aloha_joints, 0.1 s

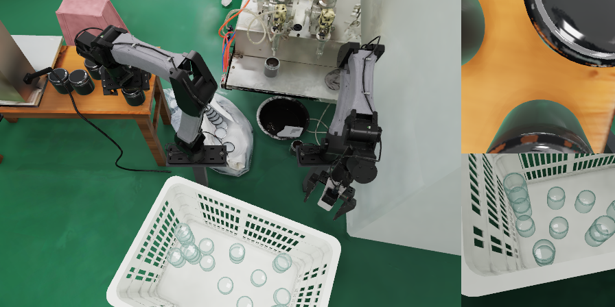R joints 172 43 31 -35 19 20, -226 -147 448, -58 40 -71, 58 82 0, 89. L joints 61 76 74 -78 12 51, 143 430 511, 25 6 -97, 17 -98 -1, 91. Camera -492 109 1302, 46 0 -89, 0 -100 0
[1.073, 1.318, 1.297, -1.362, 0.212, 0.891, 0.99, 2.994, 0.746, 0.533, -0.618, 0.337, 0.352, 0.97]

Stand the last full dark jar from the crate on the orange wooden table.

[1.075, 1.319, 1.306, -1.409, 0.222, 0.893, 1.00, 2.994, 0.746, 0.533, -0.617, 0.337, 0.352, 0.98]
